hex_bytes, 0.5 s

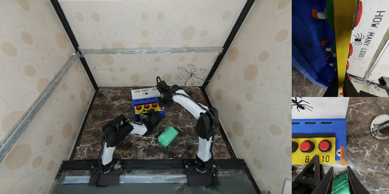R 124 703 525, -5 94 34, 99 0 15, 31. L 39 770 515, 1 30 95, -6 -95 30, 8. Camera 883, -1 76 65, 100 1 0

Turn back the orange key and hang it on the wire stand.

800800800800800800AB9801800801800800800FFF
